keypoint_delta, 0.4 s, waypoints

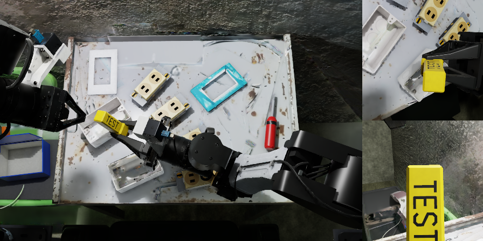R -145 724 221, -94 -8 34, 34 0 94, 24. L -208 620 217, 47 88 10, 86 -42 -28, 38. Camera 1504, -3 95 31, 100 3 0

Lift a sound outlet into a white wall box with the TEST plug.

R500500500504500511496500489 L535552509509494502503500507
